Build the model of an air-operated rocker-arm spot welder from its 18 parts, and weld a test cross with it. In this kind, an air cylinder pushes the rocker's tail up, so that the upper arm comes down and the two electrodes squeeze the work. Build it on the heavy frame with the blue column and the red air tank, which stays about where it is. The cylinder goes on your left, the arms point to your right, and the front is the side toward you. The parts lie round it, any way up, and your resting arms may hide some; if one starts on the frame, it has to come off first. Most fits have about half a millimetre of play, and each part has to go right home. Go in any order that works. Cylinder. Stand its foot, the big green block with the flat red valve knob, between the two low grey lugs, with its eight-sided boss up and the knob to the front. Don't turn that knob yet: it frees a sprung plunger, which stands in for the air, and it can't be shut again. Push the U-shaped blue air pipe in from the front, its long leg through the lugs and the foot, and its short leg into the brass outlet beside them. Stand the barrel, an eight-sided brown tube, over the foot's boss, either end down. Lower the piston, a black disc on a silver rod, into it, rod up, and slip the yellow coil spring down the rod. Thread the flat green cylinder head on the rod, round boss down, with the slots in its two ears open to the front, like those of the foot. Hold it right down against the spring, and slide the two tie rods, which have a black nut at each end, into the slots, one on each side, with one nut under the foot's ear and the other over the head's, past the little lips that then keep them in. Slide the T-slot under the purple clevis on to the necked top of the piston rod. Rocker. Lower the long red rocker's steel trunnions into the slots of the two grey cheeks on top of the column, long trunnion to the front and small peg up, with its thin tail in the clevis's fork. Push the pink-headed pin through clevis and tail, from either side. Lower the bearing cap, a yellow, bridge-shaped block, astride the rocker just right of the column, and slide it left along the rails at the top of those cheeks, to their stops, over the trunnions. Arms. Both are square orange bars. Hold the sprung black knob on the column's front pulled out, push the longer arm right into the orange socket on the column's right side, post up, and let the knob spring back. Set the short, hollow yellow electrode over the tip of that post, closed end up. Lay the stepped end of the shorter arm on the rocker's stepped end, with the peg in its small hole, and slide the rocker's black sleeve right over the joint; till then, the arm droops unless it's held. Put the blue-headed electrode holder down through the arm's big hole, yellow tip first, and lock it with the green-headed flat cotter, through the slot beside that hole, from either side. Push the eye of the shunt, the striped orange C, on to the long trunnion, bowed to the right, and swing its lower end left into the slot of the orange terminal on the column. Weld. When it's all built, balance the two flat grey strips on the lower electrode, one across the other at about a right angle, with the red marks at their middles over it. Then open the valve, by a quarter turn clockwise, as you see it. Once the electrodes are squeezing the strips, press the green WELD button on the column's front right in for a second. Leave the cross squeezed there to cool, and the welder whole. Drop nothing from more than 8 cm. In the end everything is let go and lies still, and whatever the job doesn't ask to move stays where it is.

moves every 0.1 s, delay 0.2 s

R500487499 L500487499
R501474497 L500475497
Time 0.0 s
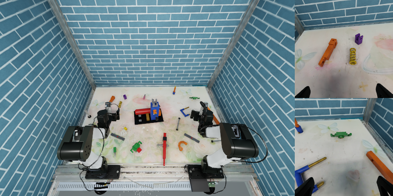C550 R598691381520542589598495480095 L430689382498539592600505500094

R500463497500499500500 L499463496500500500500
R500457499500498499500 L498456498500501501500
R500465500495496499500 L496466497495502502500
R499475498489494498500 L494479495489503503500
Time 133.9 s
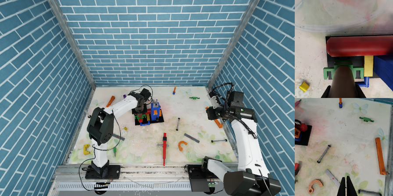C550 R588650353486579560597500523000 L483687374497596528599499513034

L500503500
L500503500
L500503500
L500503500
L500502500
L500502501
L500502500
L500502500
L500502500
L500502500
L500502500
L500502500
L500502500
L500502500
L500502500
hold
L500502500
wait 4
L500500500
L500500500
L500501500
L500503500
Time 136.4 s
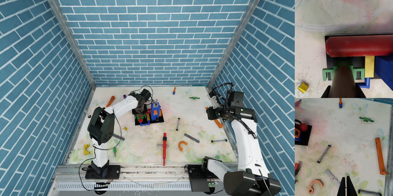C550 R588650353486579560597500523000 L483689374496596527599500513034

L500505500
L500507500
L500500500
hold
L500499500
hold
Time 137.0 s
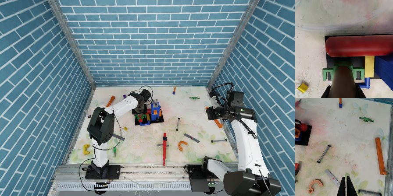C550 R588650353486579560597500523000 L483689374497596527599500513034

L500499500500500500524
L500499500500500500524
L500499500500500500522
hold
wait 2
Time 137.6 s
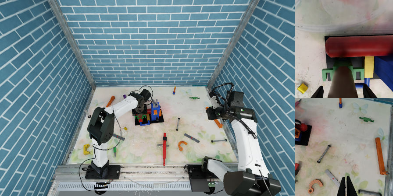C550 R588650353486579560597500523000 L483689374497596528599500513056

L500497498
L500494498
L500491497
L500489497
L501480496
L502471496
L502465494
L502462492
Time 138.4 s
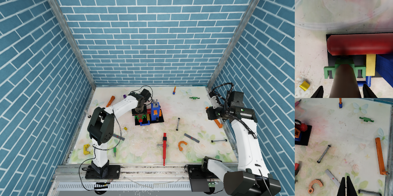C550 R588650353486579560597500523000 L483688373496596526599501513056

L500470492
L499475494
L498480495
L499481497503499498500
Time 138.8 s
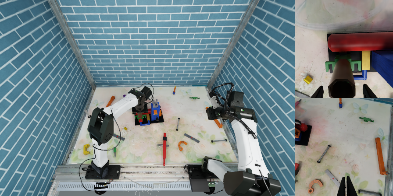C550 R588650353486579560597500523000 L484682372495597525599501513056

L501480498503499498500
L501480499504500498500
L501482499504500498500
L501488499503500498500
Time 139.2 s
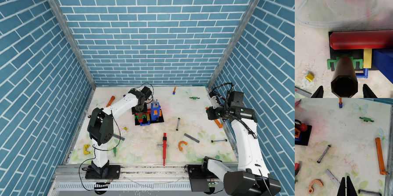C550 R588650353486579560597500523000 L483680371495597525599502513056

L500496500
L500502500
L501504501
L501504501
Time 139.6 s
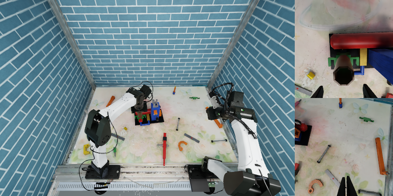C550 R588650353486579560597500523000 L483676371497596528599499513056

L500504500
L500503501
L500504501
L501503500
L500503501
L500503500
L500503500
L501503500
L501503500
L500503500
L500502500
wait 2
L492499505500501499479
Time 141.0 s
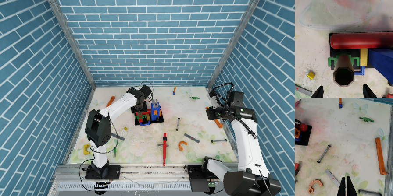C550 R588650353486579560597500523000 L483677371497596528599500513056

L485497509501502498479
L472494511501501498489
L461492511502499498500
L460487508503498497500
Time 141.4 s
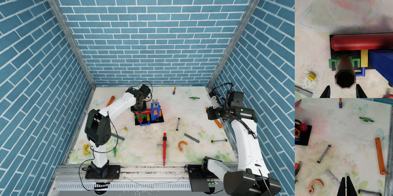C550 R588650353486579560597500523000 L481677373497596528599499513036

L460481505505498497500
L461478504506499496500
L461481503505499497500
L459483502505498497500
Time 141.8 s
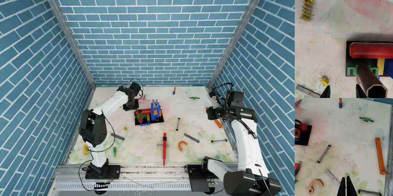C550 R588650353486579560597500523000 L468677376496596528598499519036

L459485500505498498500
L461485498505498498500
L461484495505498498500
L461484493505499499500
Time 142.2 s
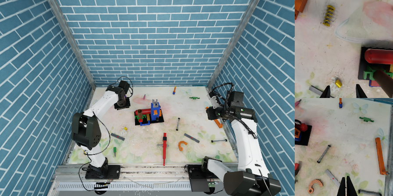C550 R588650353486579560597500523000 L453675377495595530597498524036

L461486491505499499500
L460488493503499500500
L459490495501500500500
L463492496500501500500
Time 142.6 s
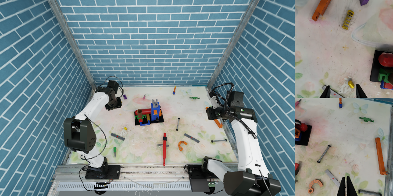C550 R588650353486579560597500523000 L439673376493595531596497530036

L463493499499502500500
L463494503498502500500
L464494507
L463497507498502499500
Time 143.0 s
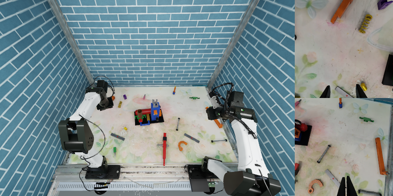C550 R588650353486579560597500523000 L426672375491595529594498533036

L462499505497502499500
L463498504498502499500
L462498503498502499500
L462499500498502499500
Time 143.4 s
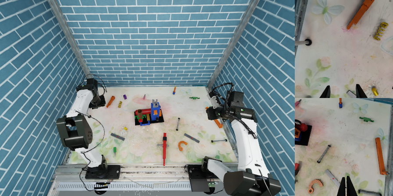C550 R588650353486579560597500523000 L412672377490596527593500536036

L463499500498502498500
L462499500500502499500
L464498501501502499500
L467497501502502500500
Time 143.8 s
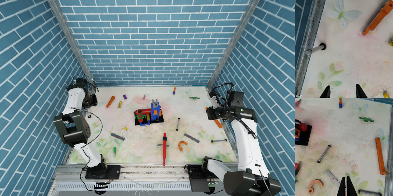C550 R588650353486579560597500523000 L396673378490597524593501538036

L473496503503502500500
L479499501502501500500
L484501501501500499500
L486503502
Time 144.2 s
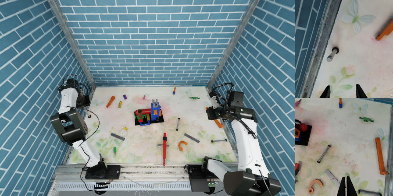C550 R588650353486579560597500523000 L387674378489597524592501539036

L488502502502499499500
L490501502
L491500503502499500500
L491501503
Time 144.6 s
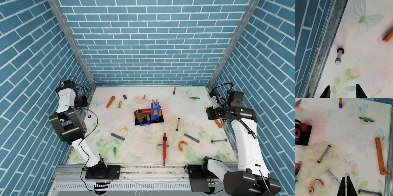C550 R588650353486579560597500523000 L382676377489597522591501541036

L491502502502499500500
L490500502
L492498503
L495498503
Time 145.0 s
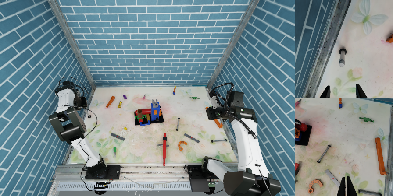C550 R588650353486579560597500523000 L380677376488597522591501542036

L497498503
L498498503
L498498503
L498498502
L499498502
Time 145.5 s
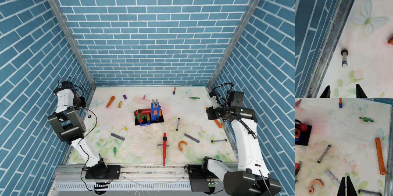C550 R588650353486579560597500523000 L379677377488597522590501543036

L500498501
L500498501
hold
hold
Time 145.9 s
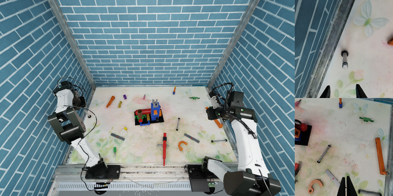C550 R588650353486579560597500523000 L379677377488597523591501542036

L500507503500500499500
L500516506499500499500
L500524507498500498500
L500528507498499498500
L502522504
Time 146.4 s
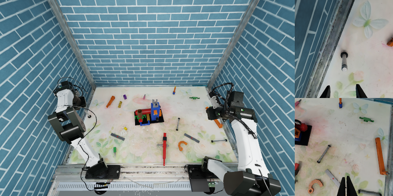C550 R588650353486579560597500523000 L378679378489597524591500542036

L503520502
L503518502
L503519501
L503517500
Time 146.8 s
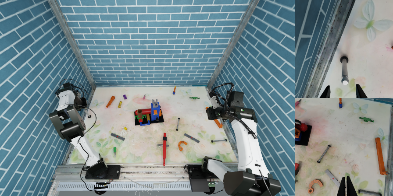C550 R588650353486579560597500523000 L377684380489597523591500542036

L504516499
L504515499
L504516499
L505518499497499498500
